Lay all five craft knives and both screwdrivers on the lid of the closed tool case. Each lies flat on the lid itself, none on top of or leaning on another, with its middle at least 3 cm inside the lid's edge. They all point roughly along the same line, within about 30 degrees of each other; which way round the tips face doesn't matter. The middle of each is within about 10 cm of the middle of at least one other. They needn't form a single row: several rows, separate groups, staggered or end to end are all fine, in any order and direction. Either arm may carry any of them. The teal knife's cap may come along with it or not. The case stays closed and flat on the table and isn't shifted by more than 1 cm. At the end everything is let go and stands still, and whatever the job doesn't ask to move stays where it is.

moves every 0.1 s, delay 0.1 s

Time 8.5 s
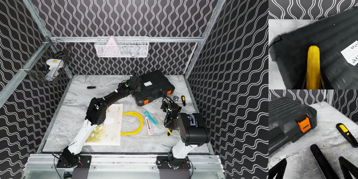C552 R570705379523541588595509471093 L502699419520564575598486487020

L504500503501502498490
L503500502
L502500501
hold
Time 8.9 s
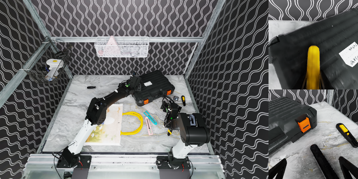C552 R570705379523541588595509471093 L503699419522563575598484485020

hold
hold
hold
L500500500500500500514
L500500500500500500514
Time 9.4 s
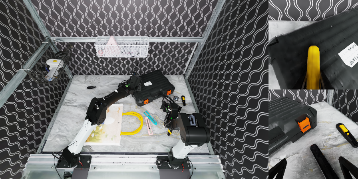C552 R570705379523541588595509471093 L503699420522562575597484485021

L500500500500500500512
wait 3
L497479498502499498500
L496459496504499497500
L492446493505499496500
L488432490507499495500
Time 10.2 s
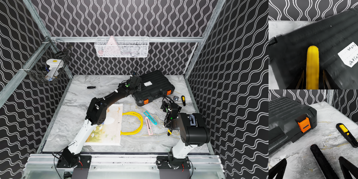C552 R570705379523541588595509471093 L503699419522563574597484484032

L472434493506494494500
L458441497505489494500
L434462502501477495500
L416481505498466495500
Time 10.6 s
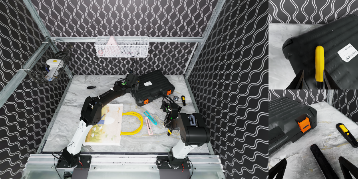C552 R570705379523541588595509471093 L493690417518563576598483491032

L408497504497458495510
L407504501498454495510
L410502499502452494506
L412497498505452494500
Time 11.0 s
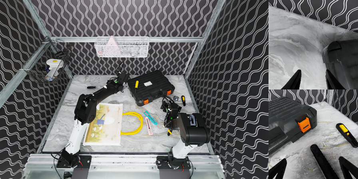C552 R570705379523541588595509471093 L465698419488569571593483532042

L411494499509452495500
L410495499511451497500
L409499498513452499500
L410505496513452501500
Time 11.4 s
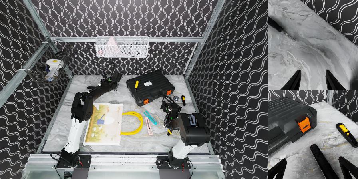C552 R570705379523541588595509471093 L439700420459566563568476569042

L417509496511459503500
L424507497510465504500
L445500498507477502500
L464495502505487501500
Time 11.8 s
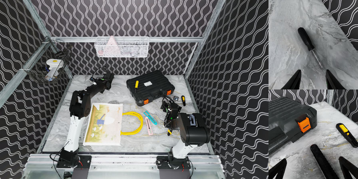C552 R570705379523541588595509471093 L415708420438563548540473588042

L483490502504494501500
L495489501504497501500
L499489500503498501500
L500489500503498501500
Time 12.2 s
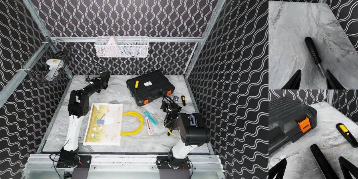C552 R570705379523541588595509471093 L411708421437563546537472589042

L500489500503498501500
L500489500503498501500
L500490500503498502500
L500491499
L499493499
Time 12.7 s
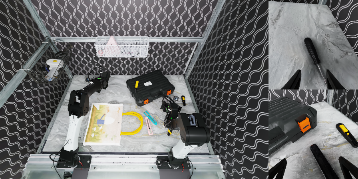C552 R570705379523541588595509471093 L411707421436561546535470589042

L499494499
L499495499
L500496500
L501496500
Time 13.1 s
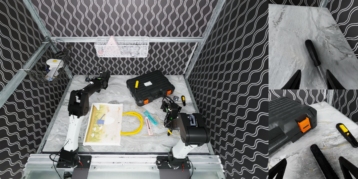C552 R570705379523541588595509471093 L410707421434560546535470589042

L501496500
L501496500
L501496500
L501497500
L501496500
L501496500
L501497500
L501497500
L501498500
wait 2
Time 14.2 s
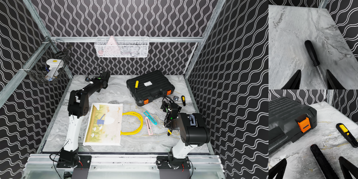C552 R570705379523541588595509471093 L411706421435560546535470589042

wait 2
L495507503
L491513506499499500500
L483524513499497500500
L476535519499496500500
L471542520498495500500
L471548514495495500500
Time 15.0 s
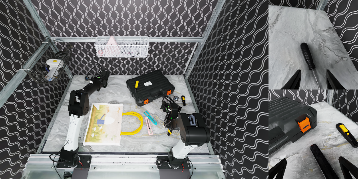C552 R570705379523541588595509471093 L407707426434559546532466589042

L479541509495497500500
L488532507496499500500
L493525504497500500500
L495523503497500500500
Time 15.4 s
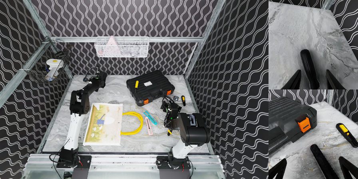C552 R570705379523541588595509471093 L402712428432559543529467590042

L495524502496500500500
L495524501496500500500
L495525500496500500500
L495525499495500500500
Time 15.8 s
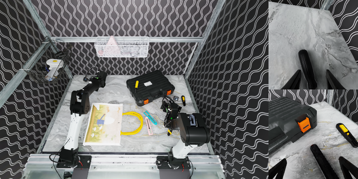C552 R570705379523541588595509471093 L402713428432559544529467590042

L495523499496500500500
L496514500
L499503501
hold
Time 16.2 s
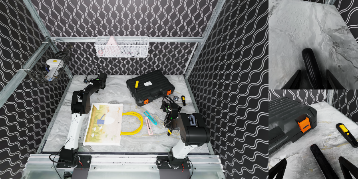C552 R570705379523541588595509471093 L401718428431560541529470591042

hold
hold
L501500501500501499460
L501500501500501499460
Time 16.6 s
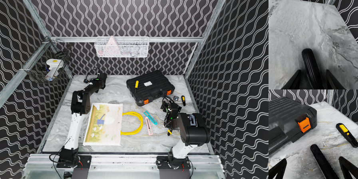C552 R570705379523541588595509471093 L401718428432560542529469591022

L500501499499501500478
L499500498499500501479
L499500498499500500479
L501483496502500500490
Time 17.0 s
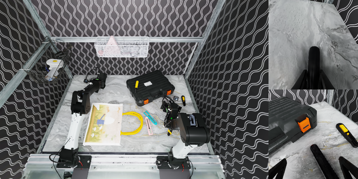C552 R570705379523541588595509471093 L401718429432561542529470591022

L503466494504501500490
L517454488504504499490
L531442487505507499490
L558438490504517497490
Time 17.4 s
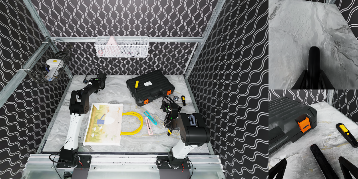C552 R570705379523541588595509471093 L402714425433562542530471591022

L582443490502527495490
L596455490499534495490
L597464491498538496490
L593468493499538497490
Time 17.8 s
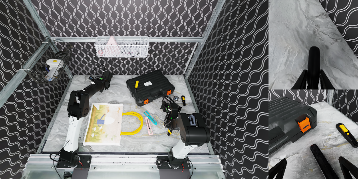C552 R570705379523541588595509471093 L428703420452566558555472579022

L591468493499539497490
L590464493502539497490
L591460493504540497490
L592458492507540497490
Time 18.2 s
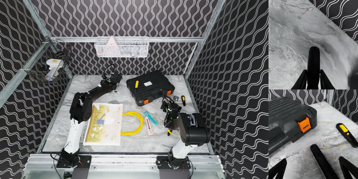C552 R570705379523541588595509471093 L454701416477571567580475554022

L596458491508541497490
L597455491511541497490
L598450492513541496490
L599451496515537494490
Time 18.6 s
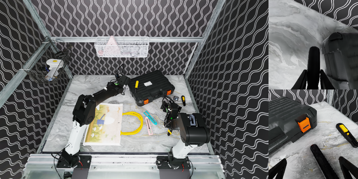C552 R570705379523541588595509471093 L480697411506571571595475517022

L600458498516534493490
L587485502513525495490
L572512502508517498490
L546525505504508499490
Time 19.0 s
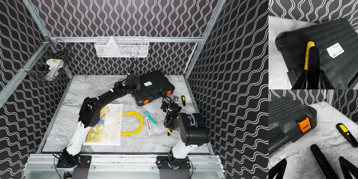C552 R570705379523541588595509471093 L507691411529562573595470487022

L528523508502502499490
L515509509503499497490
L510502509503498497490
L507501505502498498490
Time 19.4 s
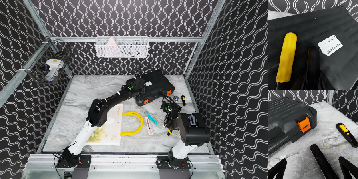C552 R570705379523541588595509471093 L513698412531562572594471484022

L506501504502498498490
L504501502
L504501501
L504501501
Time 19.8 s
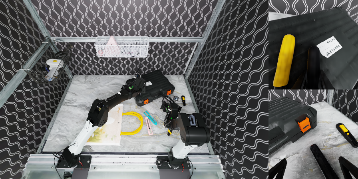C552 R570705379523541588595509471093 L514698413531561572594471484022

L504501501
L504501501
L503501501
L502501501
hold
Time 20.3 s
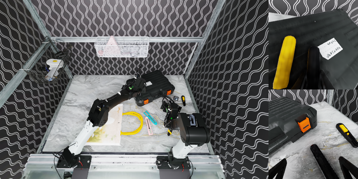C552 R570705379523541588595509471093 L514699414530560574594470486022

hold
hold
hold
R498493493500500500460 L501501499500501500514
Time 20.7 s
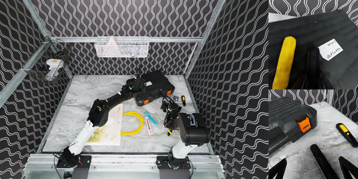C552 R570705379523541588595509471093 L514699414530560574594470486021

R497486487500500501460 L501501499500501500514
R487478472498494502475 L499481498502501498513
R477474462495488504495 L497460497504501496500
R468482453489483504500 L493442494506500495500
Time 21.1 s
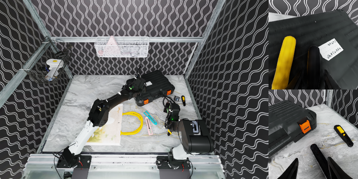C552 R569696373520538590596511474049 L514699414530560574594470486034

R463496448483480504500 L488425491507500494500
R457516444477478504500 L481417489508504495500
R453529440473478504500 L476417488509507497500
R449538440471478504500 L464434486508511502500
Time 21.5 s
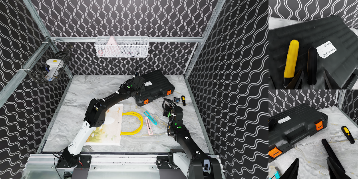C552 R557688359501544590599514492049 L510687410532558575594470483034

R449540440471480504500 L452451489507514506500
R451541443472482501500 L436471490506516511525
R454539445474484499500 L427480490507518514525
R461532453480489498500 L424485488508519515514
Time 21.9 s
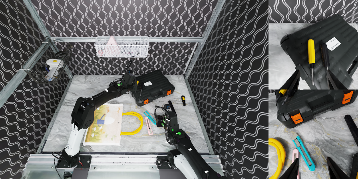C552 R538697343478564573597516515049 L491684406532564570595481474058

R468525461487495497500 L426485488510520514500
R476516473493499498500 L435484489510518511500
R481511481496500500500 L443484490510515509500
R495509491498503500500 L458483493508508505500
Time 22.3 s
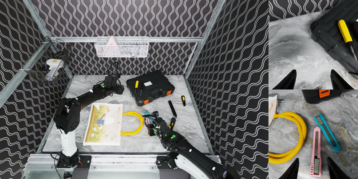C552 R525702331469572563595517527049 L464689403530569566593496463059

R502506497499504499500 L467483495506502503500
R505503500500505499500 L483479498506501500500
R504502500500503499500 L492476499506501498500
R503502500 L496474499507502498500
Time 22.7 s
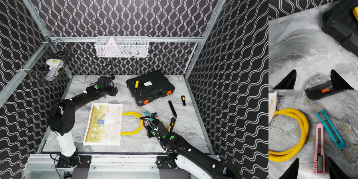C552 R525703331470572563595518525049 L457692402527571565593499463059

R503502500 L497473499507502498500
R503502500 L497474499507502498500
R502502500 L497473500507501497500
R502502499 L498476501506501497500
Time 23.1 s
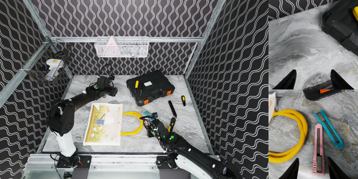C552 R526703331472572563596517523049 L456689401527569567592500462059

R501502499 L500483502504501498500
L501495501
L501503499
L501503499
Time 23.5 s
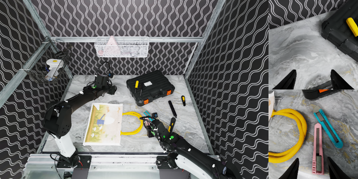C552 R526704331472572563596517523049 L456684402529566569592500461059

L500503500
L500503500
L500503500
L500503500
L500503500
L500503500
L500503500
L500503500
L500503500
L500503500
L500503500
L500503500
L500502500
hold
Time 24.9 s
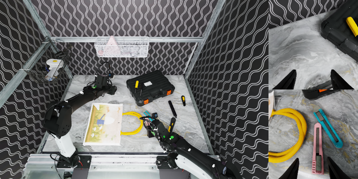C552 R526704331472572563596517523049 L456685402529566569592500461059

hold
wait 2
R500506502496501497500
R500512504493501494500
R500522509487502489500
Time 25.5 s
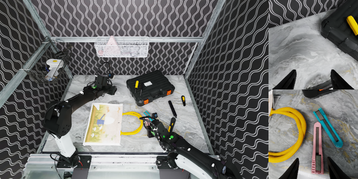C552 R527707330475577559597514522049 L456685401529567569592500461059

R497523515485503487500
R494517518488503490500
R493513517491502493500
R494505515496502497500
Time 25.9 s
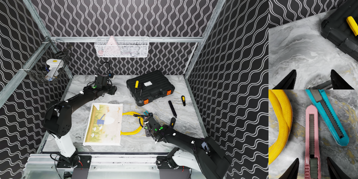C552 R527718332491590543598501518049 L456685402529566569592500461059

R494501515498501499500
R496499510
R497499506
R498499504
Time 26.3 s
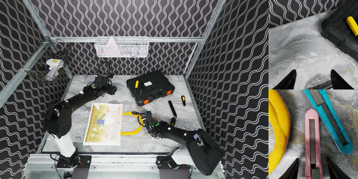C552 R526718335493591542599500517049 L456685402529566569592500461059

R498499504
R498499504
R498499504
R498499503
R498499502
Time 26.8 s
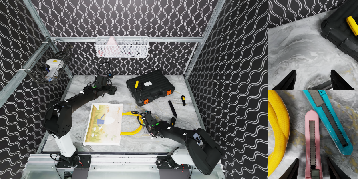C552 R526718335493591542599500517049 L456685402529566569592500461059

hold
hold
hold
hold
R500499500500500500460
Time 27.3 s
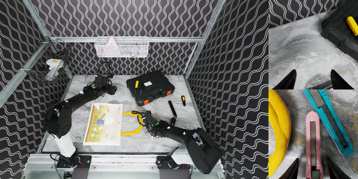C552 R526718335493591541598500517049 L456685402529566569592500461059

R500499500500500500460
R500499500500500500471
R500499500500500500474
R500499500500500500474
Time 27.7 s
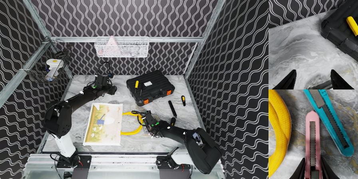C552 R526718335492591541598501518027 L456685402529566569592500461059

R500500500500501500474
R500490501504500503490
R499480501508500506490
R500466505514501510490
R502458507517503512490
R506464520509506506490
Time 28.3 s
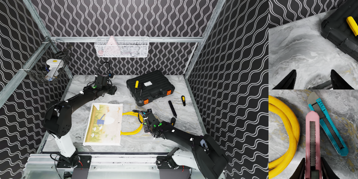C552 R524708338483583553598509518027 L456685402529566569592500461059

R507470534501510500490
R505473555493511495490
R501474567490510493490
R501477572490509493490
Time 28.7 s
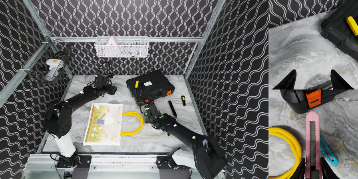C552 R525698355491584553600508505027 L456685402529566569592500461059

R502480570490507494490
R503485567490506494490
R504487566491506495490
R504491565493505496490
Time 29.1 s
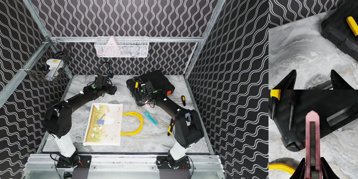C552 R524689384499587549600504495027 L456685402529566569592500461059

R504496564495505497490
R504510551495504498490
R504521540495504498490
R503530520494502498490
